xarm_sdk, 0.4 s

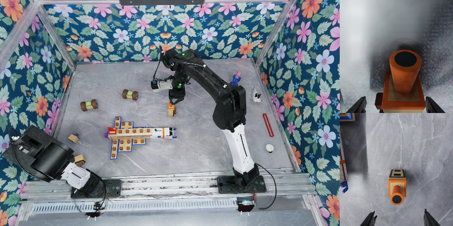R 374 -27 146, -2 20 -98, 100 0 -2, 56. L 113 434 27, 10 -26 -96, 95 32 1, 65. Camera -148 10 877, 51 -2 -86, -3 -100 1
right.set_servo_cartesian([374.4, -26.6, 145.7, -178.8, -11.3, 89.5])
right.set_gripper_position(493)
left.set_servo_cartesian([112.5, 434.3, 26.8, 179.6, 16.3, 108.3])
left.set_gripper_position(571)

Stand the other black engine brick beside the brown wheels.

right.set_servo_cartesian([374.4, -26.6, 146.7, -178.9, -11.4, 89.6])
right.set_gripper_position(489)
left.set_servo_cartesian([112.7, 435.5, 21.4, 179.7, 15.5, 108.3])
left.set_gripper_position(568)
